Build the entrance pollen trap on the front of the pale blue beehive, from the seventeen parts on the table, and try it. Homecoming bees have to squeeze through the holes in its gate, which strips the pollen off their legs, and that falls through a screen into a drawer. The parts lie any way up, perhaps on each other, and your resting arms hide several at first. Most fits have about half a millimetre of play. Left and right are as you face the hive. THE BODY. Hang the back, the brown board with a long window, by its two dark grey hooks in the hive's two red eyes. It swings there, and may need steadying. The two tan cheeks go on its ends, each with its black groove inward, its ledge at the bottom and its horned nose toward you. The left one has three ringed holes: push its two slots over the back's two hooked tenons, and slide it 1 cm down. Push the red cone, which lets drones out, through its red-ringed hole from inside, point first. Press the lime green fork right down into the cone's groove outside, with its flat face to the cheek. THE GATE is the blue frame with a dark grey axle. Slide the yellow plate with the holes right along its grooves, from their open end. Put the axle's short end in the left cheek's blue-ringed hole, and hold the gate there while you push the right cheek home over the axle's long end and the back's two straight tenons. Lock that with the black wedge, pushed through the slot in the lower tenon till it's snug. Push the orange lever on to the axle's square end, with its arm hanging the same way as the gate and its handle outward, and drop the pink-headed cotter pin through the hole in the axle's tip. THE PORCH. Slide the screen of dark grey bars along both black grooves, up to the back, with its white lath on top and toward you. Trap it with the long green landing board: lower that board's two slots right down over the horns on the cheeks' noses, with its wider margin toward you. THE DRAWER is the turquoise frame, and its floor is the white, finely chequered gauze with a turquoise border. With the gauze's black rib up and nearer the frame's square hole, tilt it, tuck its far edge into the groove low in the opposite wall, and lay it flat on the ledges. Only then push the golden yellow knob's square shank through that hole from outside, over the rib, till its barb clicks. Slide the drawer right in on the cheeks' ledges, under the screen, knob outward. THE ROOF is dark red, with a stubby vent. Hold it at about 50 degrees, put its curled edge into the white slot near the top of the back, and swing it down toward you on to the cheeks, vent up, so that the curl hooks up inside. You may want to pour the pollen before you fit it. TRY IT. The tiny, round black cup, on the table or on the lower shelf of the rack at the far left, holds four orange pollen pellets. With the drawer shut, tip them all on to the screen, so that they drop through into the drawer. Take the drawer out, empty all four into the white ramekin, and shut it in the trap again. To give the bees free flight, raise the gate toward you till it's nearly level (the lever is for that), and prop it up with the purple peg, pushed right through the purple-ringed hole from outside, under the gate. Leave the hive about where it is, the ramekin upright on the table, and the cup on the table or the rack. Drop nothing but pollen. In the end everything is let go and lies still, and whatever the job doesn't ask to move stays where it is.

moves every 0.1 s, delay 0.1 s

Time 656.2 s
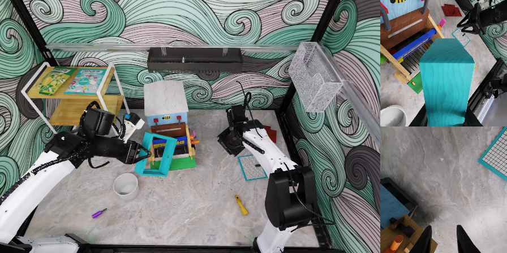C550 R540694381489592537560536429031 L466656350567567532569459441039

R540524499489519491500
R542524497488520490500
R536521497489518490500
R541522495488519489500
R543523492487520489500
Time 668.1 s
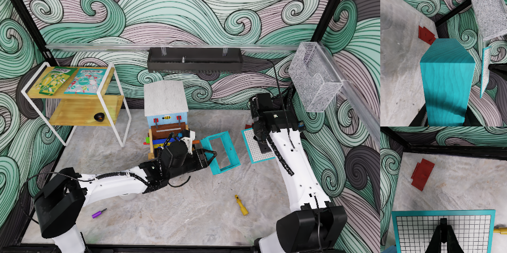C550 R568659366536582545526537411008 L525675359579531554549416476039

R468487509509485503493 L508483503500492481490
R466487509509484503493 L506486503500492484490
R468487508509485503493 L503492502500494488490
R473488507508487503493 L501495500500496492490
R475490506507488503493 L498495501501496494490
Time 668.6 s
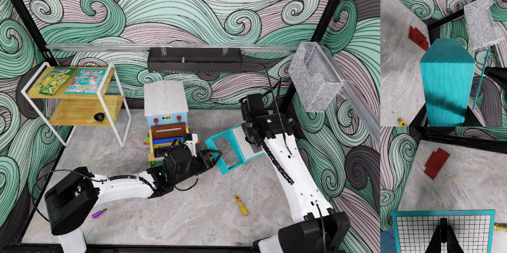C550 R559657368529579554539542418008 L527672360579521557538410480039

R477491506507490504493 L498495502501496495490
R481492505506492504493 L498496501501497496490
R484495505506493504493 L498497501501497497490
R486497504506494504493 L498498500501498498490
R486500503505495504493 L499498500
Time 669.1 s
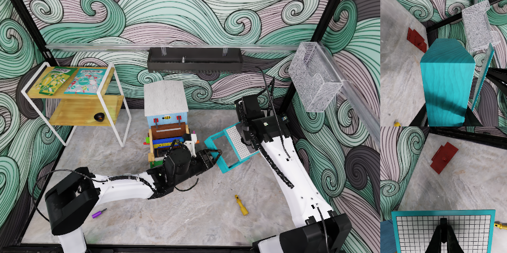C550 R555657368525578557544543422008 L527672360578518559536409480039

R486499504505496504493
R487499505505496504493
R489497505505497504493
R490496504505497504493
R491493504506497504493
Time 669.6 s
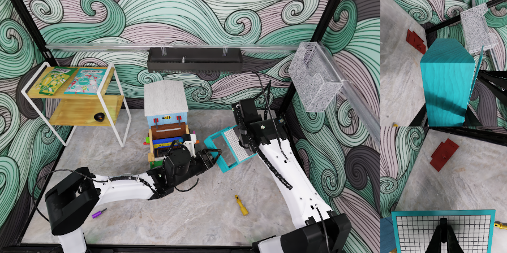C550 R553659368524578558546543422008 L527671360578517560535409480039

R491493504506498504493
R492493504505498504493
R492493504505498504493
R493494504504498504493
R495496502503499503493
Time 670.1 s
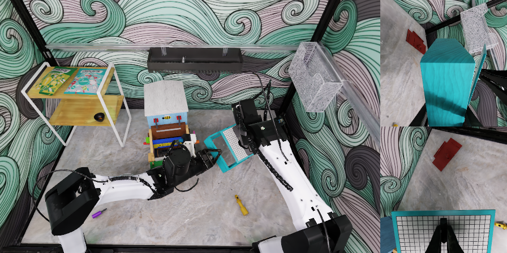C550 R552658369522577561546547424008 L527671360578517560535409480039

R496498502
R498500501
hold
hold
hold
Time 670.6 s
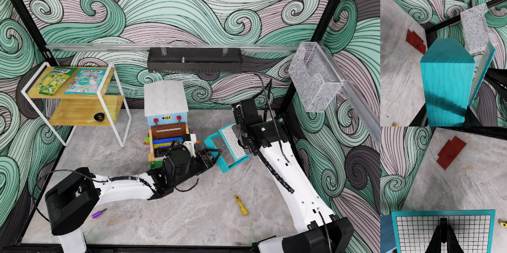C550 R551657369520576562545549425008 L527671360578517560535409480039

R500502500
R499504500
R498506501
R497508502
R497508502
R497508503
R497507503
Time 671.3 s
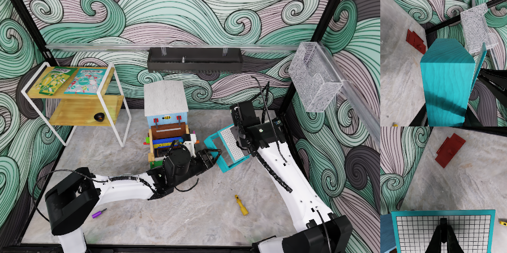C550 R550660369519577561545548425008 L527671360578517560535409480039

R497507503
R499506501
R502504500
R504502498
R506500496
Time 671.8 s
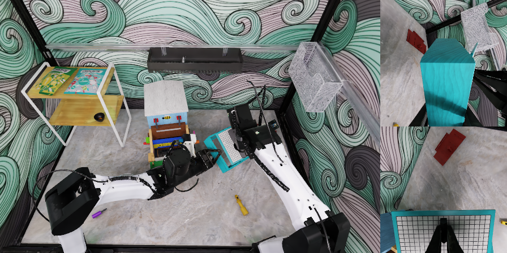C550 R549664369519577561546548425008 L527671360578517560536409480039

R506498495
R506498496
R505498497
R505499498
R505499498
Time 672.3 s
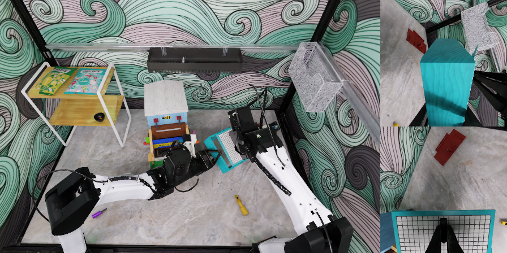C550 R549664368518576562545549426008 L527671360578518560536409480039

R505500498
R505499498
R504500498
R503500498
R503500498
R503500499
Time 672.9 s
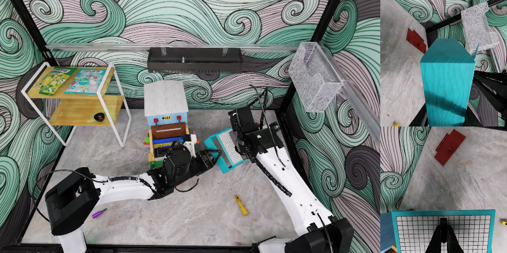C550 R549663368519576562545550426008 L527671360578518560536409480039

R503500499
R503500499
R502500499
R502500499
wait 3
R500501500
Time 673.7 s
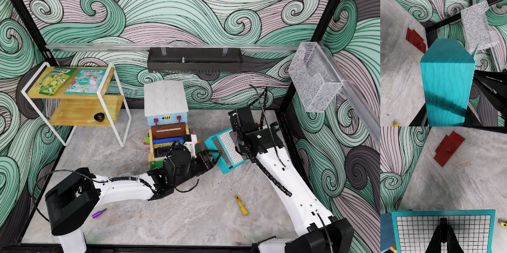C550 R550663367520576562546549426008 L527671359579518559536409480039

R500502500500501501493
R499503500499501500493
R499503501498500499493
R498504501497500498493
R498504502496500498493
R497505503495500497493
R498505504495500497493 L499499502
R497505503495500497493 L499499502
R496505503495499497493
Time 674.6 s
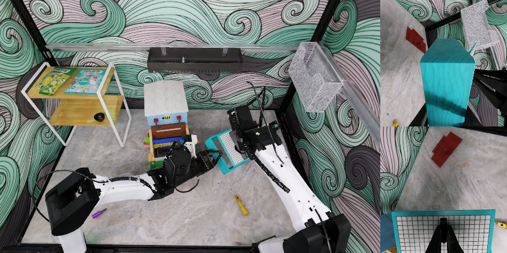C550 R550664368522578559546545424008 L527671359579518559536409480039

R496505503495499496493
R495505503495499496493
R495505503495499496493
R495505503495499497493
R494505503496499498493
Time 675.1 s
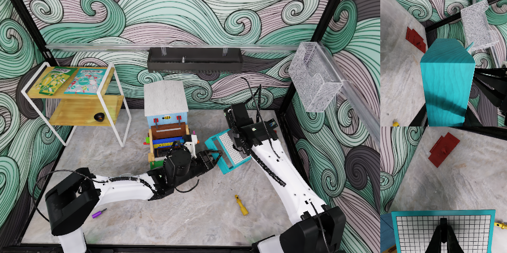C550 R550665368525579556548540422008 L527671359579518559536409480039

R493505504497499499493
R492505504497499499493
R491505505
R492504504
R493504503
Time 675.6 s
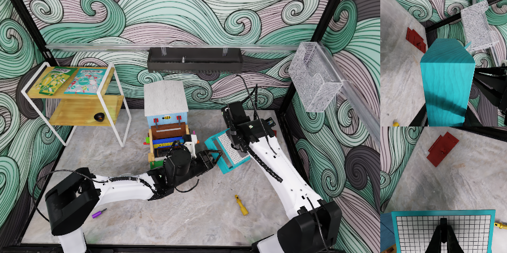C550 R549665369526580554550537421008 L527671360579518559536409480039

R494503503
R495503503
R495503503
R495503502
R496502502
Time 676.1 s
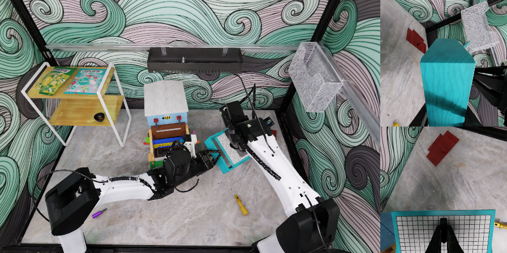C550 R548666369526581553550536421008 L527671360578518560536409480039

R498500501
hold
hold
L501499498
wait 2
R498500501
R496501500
R493502499
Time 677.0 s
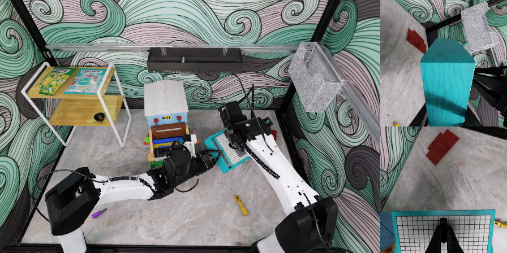C550 R547666369526581553550536421008 L527671360578518560536409480039

R491504499500499501493
R490506498
R490507498
R491509499
R491510499 L501501498
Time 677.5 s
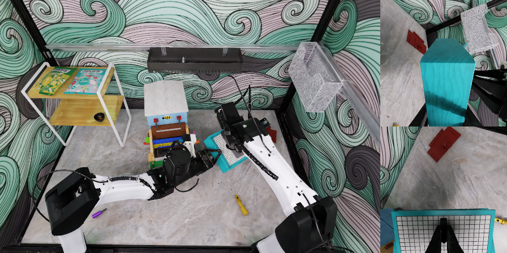C550 R544667368524581553551536422008 L527671360577517561536409480039

R494512500500500501493 L501501498
R495512501 L501501498
R496512502 L501501498
R495510502
R494509501
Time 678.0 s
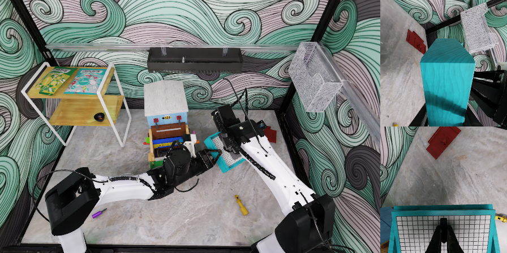C550 R543669368524582553550536421008 L527671360578517560536409480039

R493508501500499501493
R493507500
R493506500
R493505499
R493505499
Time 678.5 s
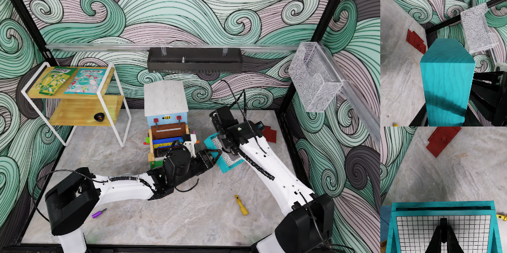C550 R541669368523582553550536422008 L527671360578517560536409480039

R494504499
R494504499
R495504499
R495504499
R496504500
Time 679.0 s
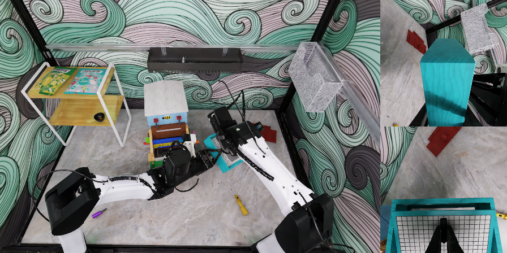C550 R541669367524581553550536421008 L527671360578517561536409480039

R496504500
R496504500
R496504500
R496504500
R497504500
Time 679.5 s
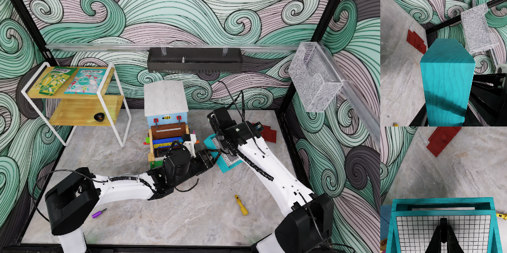C550 R540670367524581553550536422008 L527671360578518561536409480039

R497504500
R497503500
R498502500 L501498500
R498501500 L501497500
R498501500 L501497500
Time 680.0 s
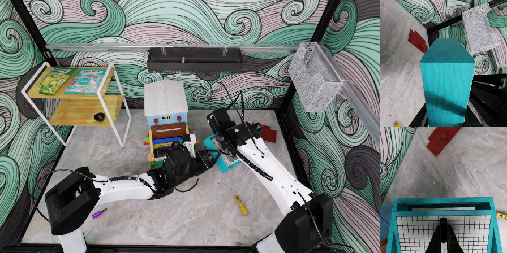C550 R540670367524581553550537422008 L526672360577519561537409481039

L501497500
L501497500
L501497500
L501497500
L501497500
R499501499499500502493 L501497500
R499502498 L501497500
R499504499497499504493 L501497500
R500505500496498505493 L501497500
R499506500495497507493 L501497500
R499507501495496508493 L501497500
R498507501495496508493 L500497501
R498507502495496508493 L500497501
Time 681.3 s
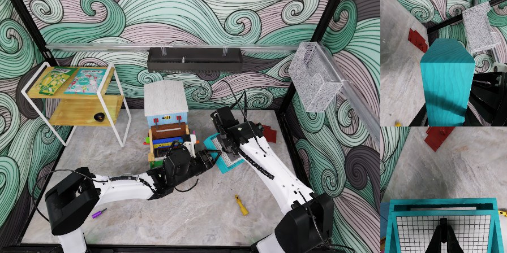C550 R540672368517585550549537421008 L526672360578519560537409481039

R498507502495496508493 L500497501
R498507502495496508493 L500497501
R498507502495495508493 L500497501
R497506502495495508493 L500496501
R497506502495496507493 L500496501
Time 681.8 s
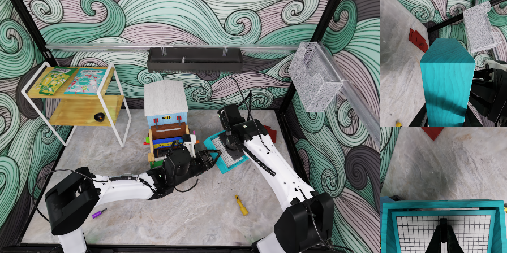C550 R540674368507589546549537421008 L526672360578519560537409481039

R498506501495496507493 L500496501
R498505501495496507493 L501496501
R498505501495496507493 L501495500
R498504501495496506493 L501495501
R498504501495496506493 L501495500
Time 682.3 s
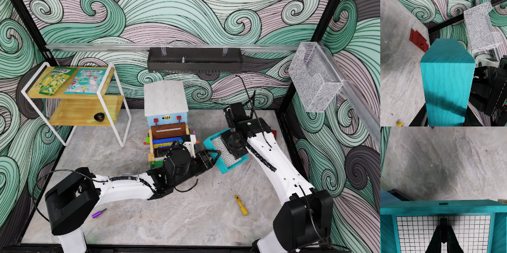C550 R539677369498591541549537421008 L526673360577520560538409481039

R499505500495496506493 L501495500
R499505500495496507493 L502495500
R500505499494497507493 L502495499
R499505499494496506493 L502495499
R500503499495497504493 L502496499
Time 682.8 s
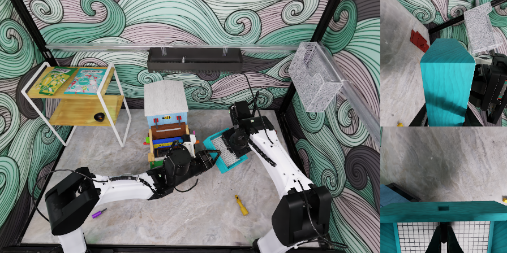C550 R539678370488592536549537421007 L526673361577520561538409481039

R501502498497499502493 L502496499
R501501498 L502496499
R502500498 L502496499
R502500498 L502496499
R502500498 L502496499
R502501498 L501496499
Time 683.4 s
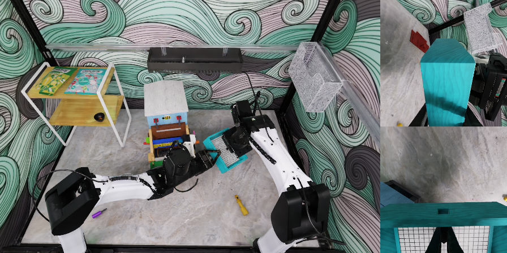C550 R539679370486593535549537421008 L526673361577519561538409481039

R501501498 L501497499
R501501498 L501497499
R501501498 L501497500
R501501498 L501497500
R501501498 L501497500
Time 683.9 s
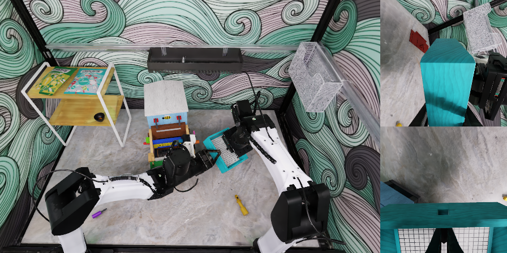C550 R539679370486593534549536421008 L526673360577519560537409481039

R501501498 L501497500
R501501498 L501497500
R501501498 L501497500
R501501498 L501497500
L501497500
R501499498501500498493 L501497500
R502497498502501497493 L501497500
R502497499502501497493 L500497500
R502497498502501497493 L500497500
R501497498502501497493 L500497500
R501497498502501497493 L500497500
R501497499502501498493 L500497500
R501497499 L500497501
R501497499 L500497501
R501498499 L500497501
L500498501
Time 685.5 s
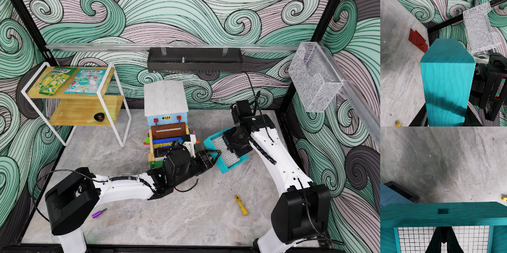C550 R539678370488593535549536421008 L526672360578519560537409481039

L500498501
L499498502
L499498502
L499498502
L499498502
L499498502
L499498502
L499498502
R499500501500499500514 L499499502
R500500501500499500513 L499498502
R500500501500500500511
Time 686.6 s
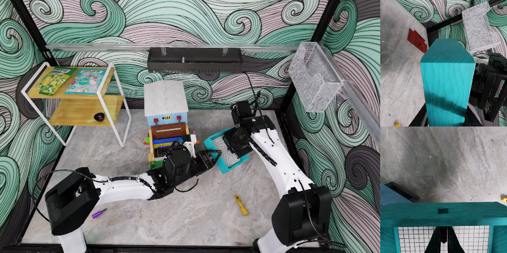C550 R539678369489593536549537421019 L526672361577518561537409481039

hold
hold
hold
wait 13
R501496499
R501493498
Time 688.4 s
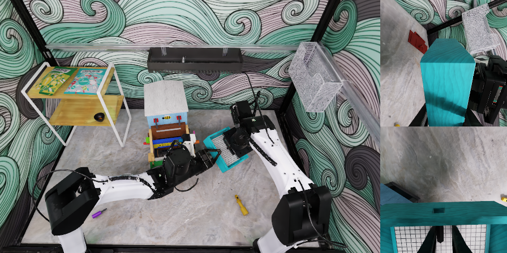C550 R539678369489593536549536421019 L526672361577518561536409481039

R502483494
R503474490 L500502499
R504471488 L499504500
R505472486 L497509502498497503490
R506480487 L495515503497496505490
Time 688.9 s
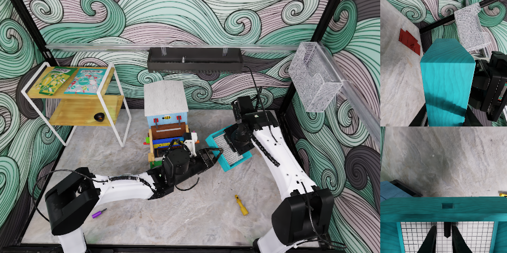C550 R539671368487593536549537421019 L528667359581512558530408477039

R506487489 L493518504497496506490
R505491492 L493518504496496506490
R504491494 L494518504496496506490
R504490496 L494517503497497505490
R504490496 L496513502498498504490
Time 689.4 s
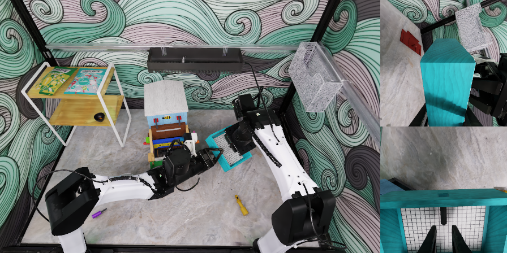C550 R539670366488593533549535420019 L527669360579515560533408479039

R503490497 L497509501
R503490498 L498507500
R502492499 L499506499
R502496500 L499504499
hold
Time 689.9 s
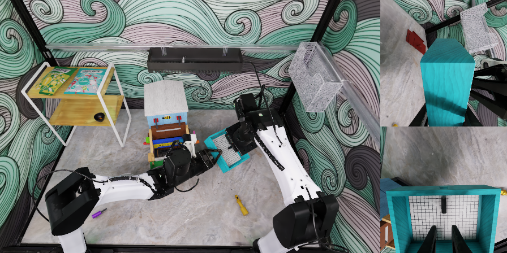C550 R539667365487593536549537421019 L527671360578517560536409480039

R502502501
R502502501
R501502501
hold
hold
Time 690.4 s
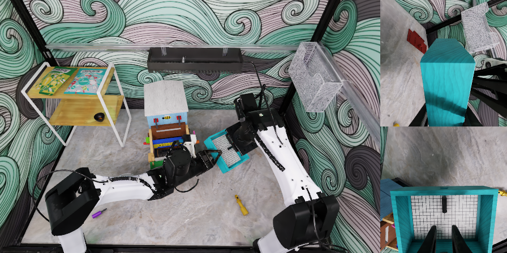C550 R540667365488593536550537421019 L527672360578518560536409480039

hold
hold
R500501500499500500526 L496500496
R500501500499500500526 L491501493
R500501500499499500515 L482503487501501500490
L476497483
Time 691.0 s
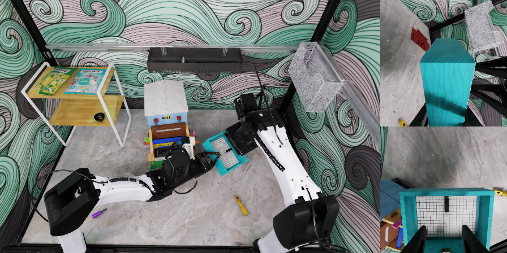C550 R540667365488593536550537421045 L524676358577522560539410482039

L473492481503502497490
L473490482504502497490
L477481490505498496490
L480475497505495497490
L483467506506491497490
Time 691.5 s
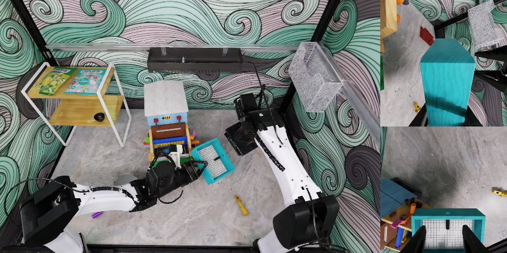C550 R540667365488593535550536422046 L513675351577521560539410481039

L481465511505488498490
L480469513504487500490
L481472514502486501490
R501503496500496499500 L481471515502486502490
R504506492500493497500 L481468514503486501490
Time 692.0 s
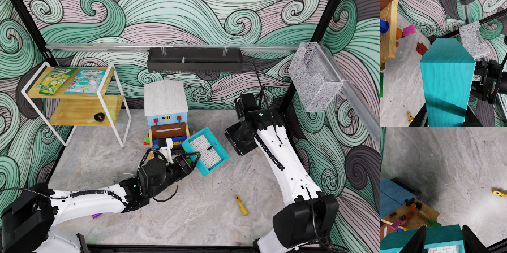C550 R540668365488593535551536422046 L506663354569515571539410482039

R508512484500486494500 L479467513503486501490
R512516476501481492500 L477468512503486501490
R513516472503477491500 L479473510502488501490
R512514473504474491500 L482477509502489501490
R511515475504473491500 L488485507501492501490
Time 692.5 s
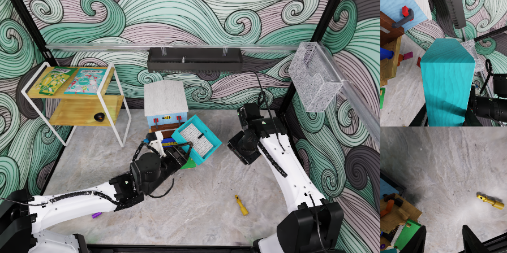C550 R545675356490595530569528433046 L499653357559512580540410484039

R511518476504472491500 L493491507500495502490
R510521475503472491500 L496494505500497502490
R509521474503471491500 L498493504
R508522474503471492500 L498491504
R508524474503471492500 L498490505
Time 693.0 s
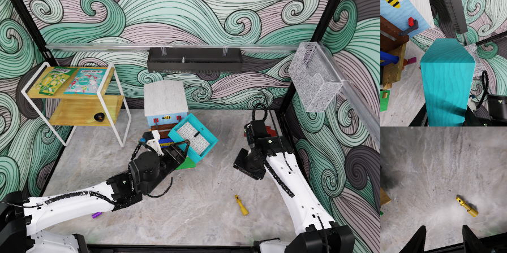C550 R550684344491596526591519463046 L498652357556513582543411486039

R508525474503471492500 L499491504
R507526474503471492500 L499495503
R507527475503471493500 L499500502
R507529474502471493500 L499502501
R506530475502471493500
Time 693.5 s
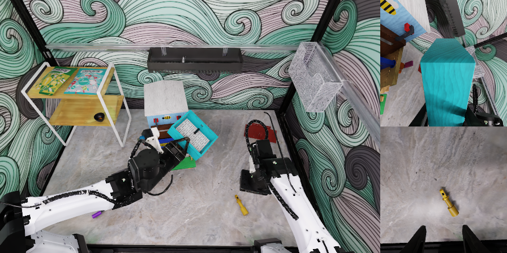C550 R554694333492597524599510491046 L497650358555512583543411485039

R505531474502470493500
R503530476502472494500
R502527479501475495500
R501520485501480497500
R500518489501484498500
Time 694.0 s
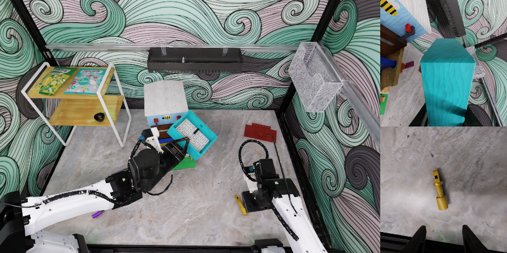C550 R557705324493597521597502522046 L497650358555513583543411485039

R499516490501487499500
R498516490501489499500
R498513492501492500500
R498512495501494500500
R498512498500496501500
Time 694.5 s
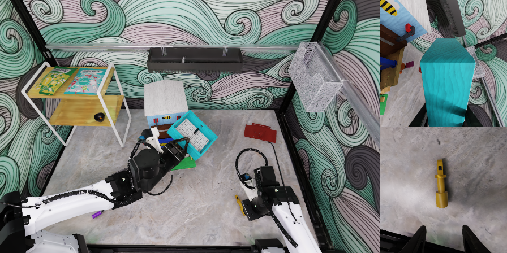C550 R557709321493597521594500534046 L497650358555513583543411485039

R498513498
R497512498
R497512498
R497512498
R497511498
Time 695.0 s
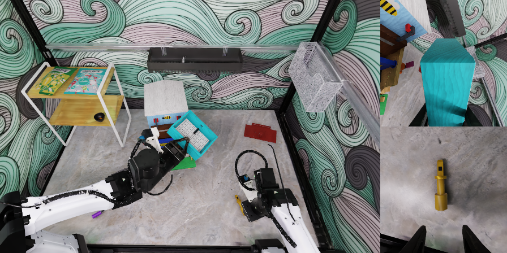C550 R557711322493597523593499536046 L497650358555513583543411485039

R497508498
R496507498
R497506497
R497506496
R497506496
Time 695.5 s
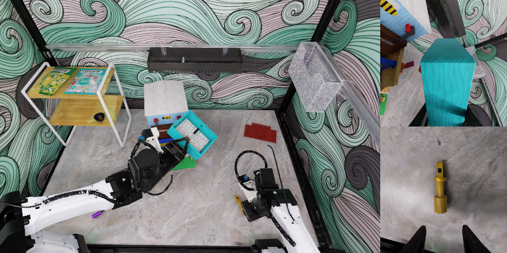C550 R557712322492597523593499536046 L497650358555513583543411485039

R497505496
R498503498
hold
hold
hold
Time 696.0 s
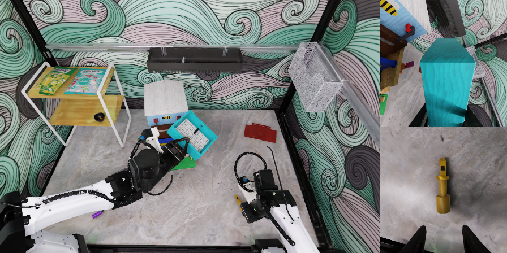C550 R557713321491597522593500537046 L497650358555513583543411485039

hold
R499505501
R499511502
R498516504
R498517506
R498515508
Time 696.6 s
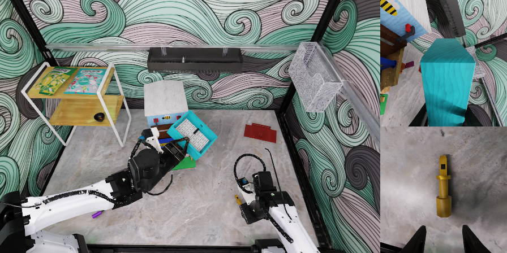C550 R556718321491598520593501536046 L497650358555513583543411485039

R498509508
R498507508
R499505508503500499500
R499507506
R500507505
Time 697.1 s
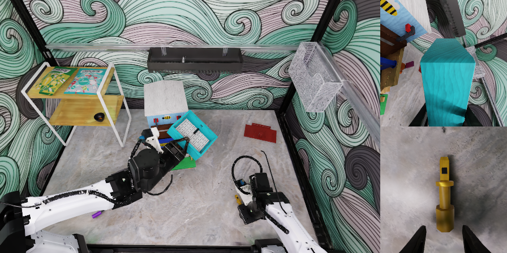C550 R556723322491598520593502536046 L497650358555513583543411485039

R500507504
R501507504
R501504504
R501502503
R501500503
